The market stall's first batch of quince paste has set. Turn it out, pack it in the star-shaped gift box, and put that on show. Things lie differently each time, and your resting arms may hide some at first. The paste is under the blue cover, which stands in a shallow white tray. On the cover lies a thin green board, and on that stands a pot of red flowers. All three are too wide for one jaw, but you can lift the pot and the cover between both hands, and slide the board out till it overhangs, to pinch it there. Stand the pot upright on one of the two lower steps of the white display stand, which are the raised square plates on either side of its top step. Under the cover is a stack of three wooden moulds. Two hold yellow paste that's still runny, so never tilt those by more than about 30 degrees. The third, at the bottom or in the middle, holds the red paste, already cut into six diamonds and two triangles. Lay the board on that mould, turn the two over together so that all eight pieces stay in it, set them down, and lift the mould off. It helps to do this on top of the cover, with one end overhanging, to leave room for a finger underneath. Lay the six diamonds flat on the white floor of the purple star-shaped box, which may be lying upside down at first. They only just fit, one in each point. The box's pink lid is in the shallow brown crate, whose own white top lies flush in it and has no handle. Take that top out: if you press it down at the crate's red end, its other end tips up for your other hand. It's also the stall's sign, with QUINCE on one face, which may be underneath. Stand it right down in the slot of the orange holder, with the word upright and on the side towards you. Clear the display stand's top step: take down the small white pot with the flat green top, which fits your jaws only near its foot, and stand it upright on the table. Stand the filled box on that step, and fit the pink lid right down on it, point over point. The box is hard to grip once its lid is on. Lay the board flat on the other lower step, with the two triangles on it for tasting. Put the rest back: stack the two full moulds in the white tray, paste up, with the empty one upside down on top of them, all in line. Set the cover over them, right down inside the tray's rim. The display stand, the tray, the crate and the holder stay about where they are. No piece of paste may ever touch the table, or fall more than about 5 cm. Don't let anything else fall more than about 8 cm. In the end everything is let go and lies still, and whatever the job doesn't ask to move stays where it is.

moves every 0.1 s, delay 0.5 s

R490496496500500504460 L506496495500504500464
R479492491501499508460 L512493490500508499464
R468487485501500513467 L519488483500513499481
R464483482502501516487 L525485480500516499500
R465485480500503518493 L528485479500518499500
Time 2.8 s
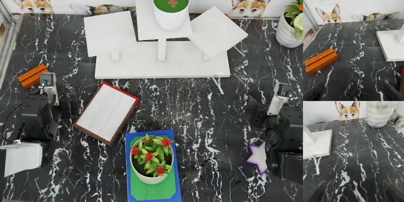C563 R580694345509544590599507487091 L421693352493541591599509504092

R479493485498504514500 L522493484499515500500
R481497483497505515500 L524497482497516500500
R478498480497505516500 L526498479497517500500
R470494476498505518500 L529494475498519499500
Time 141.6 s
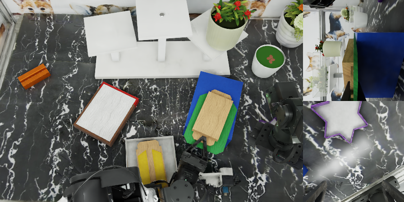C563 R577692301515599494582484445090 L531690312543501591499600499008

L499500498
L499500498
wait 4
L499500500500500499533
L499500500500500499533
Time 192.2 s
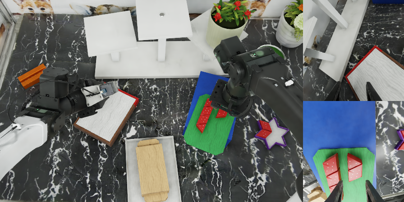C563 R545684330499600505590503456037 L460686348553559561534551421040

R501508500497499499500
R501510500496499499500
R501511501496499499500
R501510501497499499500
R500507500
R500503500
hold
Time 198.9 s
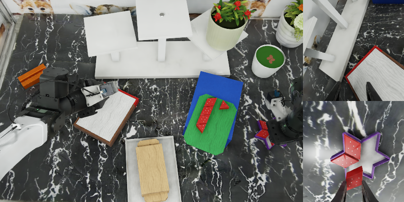C563 R586703316501600504598498520024 L460686348553559561534551421040

R499504501
R499504501
R499504501
R499503501
R499501502
R499499502
R499499503
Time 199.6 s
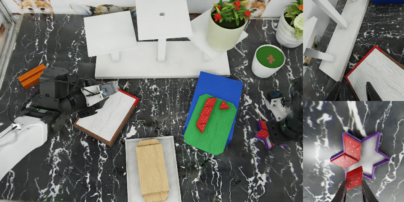C563 R586703316501600504598498520024 L460686348553559561534551421040

R500499502
R500499502
hold
hold
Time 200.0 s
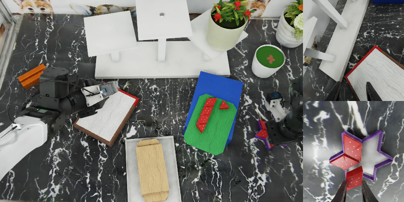C563 R586704315501600502598499518024 L460686348553559561534551421040

hold
hold
hold
R500501501
R501502501500499500500
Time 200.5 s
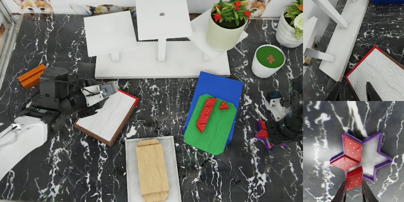C563 R586704316501600503598498518024 L460686348553559561534551421040

R501505501499499500500
R501507501
R500506501
R500505499498499500500
R499506497497499501500
R499507495496499501500
R499506495496499501500
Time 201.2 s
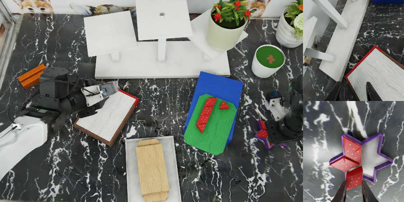C563 R586705316501600502598499518024 L460686348553559561534551421040

R499504496
R499502496
R499500497
R500500497
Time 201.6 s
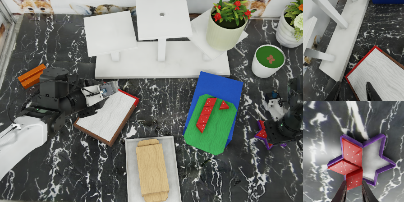C563 R586707316501600500598499518024 L460686348553559561534551421040

R500500497
R500500497
R500500497
R500500497
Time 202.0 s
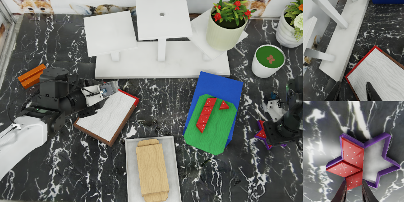C563 R586708316500600498598500519024 L460686348553559561534551421040

R500500497
R500500497
R500500497
R500500497
R500500497
R499500498
R499500498
R500500498
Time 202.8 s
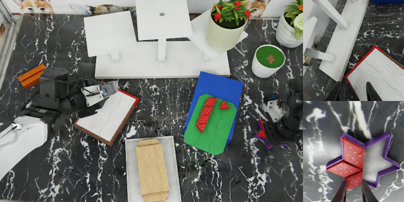C563 R586708316500600498598500519024 L460686348553559561534551421040

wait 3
R500500499500500500514
R500500499500500500514
R500500500500500500510
R500500502
R500500503
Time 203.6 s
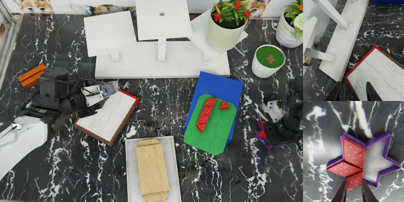C563 R585708315500600497598500520024 L460686348553559561534551421040

R500500503
R500490503504501499500
R499480504507501498500
R489465509507505496500
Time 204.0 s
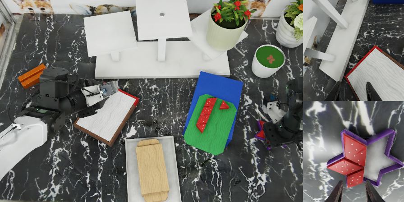C563 R585708314500600496598501520037 L460686348553559561534551421040

R478453514505509494500
R467450518503514494500
R463452516501519495500
R460459510499524498500
R458466509497526499500
R460476508496526501500
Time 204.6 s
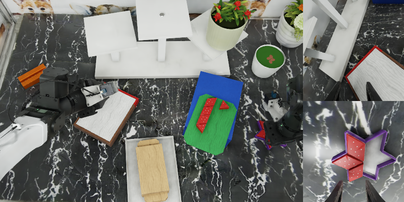C563 R584702316502600500598498519037 L460686348553559561534551421040

R462483508496525502500
R468488507496523503500
R466491510497523504500
R463493513498522505500
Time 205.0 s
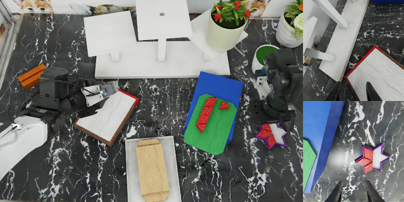C563 R570686325505600506600494508037 L460686348553559561534551421040

R462495514499520505500
R465499515500519504500
R470501514500517504500
R475503514500515503500
